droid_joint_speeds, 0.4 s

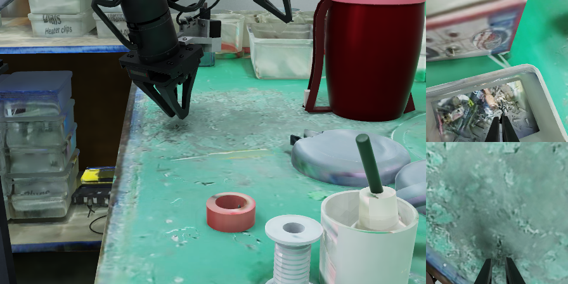R joints 40 132 105 -43 -2 -8, 395 32 30, 23 24 -94, 74 -67 1, 16. L joints 10 144 139 -54 17 25, 602 367 111, 52 -20 -83, -35 -93 1, 5. Camera 420 -713 256, 3 94 -35, 100 -4 -1

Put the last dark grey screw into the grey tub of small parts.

[0.00, 0.04, -0.01, 0.01, 0.00, 0.00, 0.83, 0.00, -0.03, -0.31, 0.27, 0.00, -0.01, 0.97]
